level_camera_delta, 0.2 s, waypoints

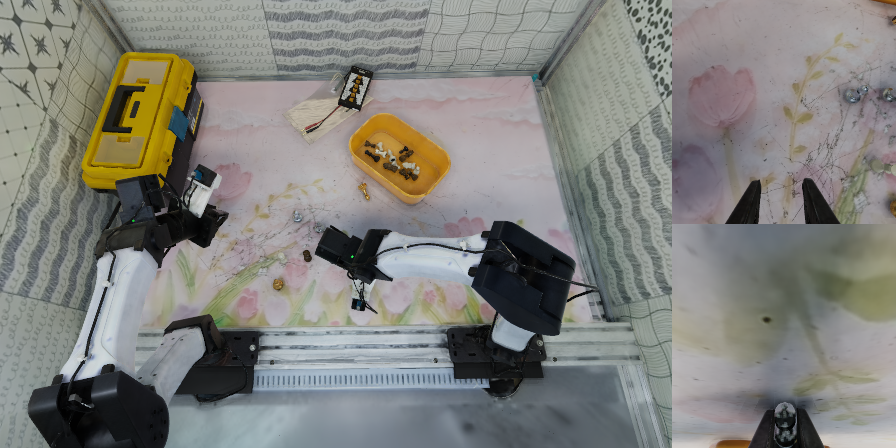R 63 823 242, 9 92 39, -98 1 21, 13. L -265 707 299, 32 77 55, 87 -1 -49, 27. Camera 838, -1 93 36, 100 2 0

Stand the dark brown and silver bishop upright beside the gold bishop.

R501466498499501500487 L500500500500500500501
